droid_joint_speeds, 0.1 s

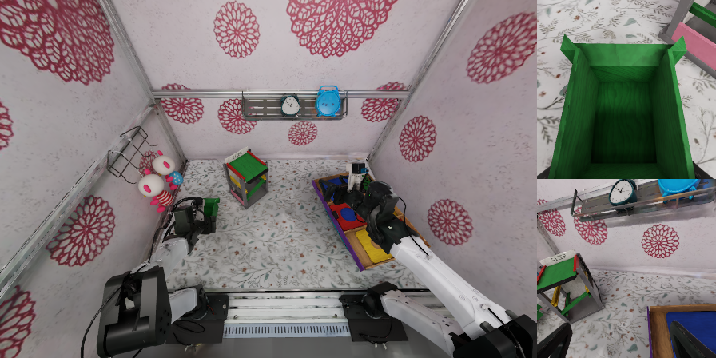R joints 17 61 44 4 -8 12, 353 -172 292, 89 40 -21, 36 -91 -20, 92. L joints 10 74 26 0 8 7, 318 341 62, 69 -1 -72, -2 -100 0, 77. Camera -61 61 800, 64 0 -77, -1 -100 0

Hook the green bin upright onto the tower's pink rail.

[0.00, 0.00, 0.00, 0.00, 0.00, 0.00, 0.00, 0.20, 0.28, 0.33, -0.34, 0.52, 0.73, 0.27]
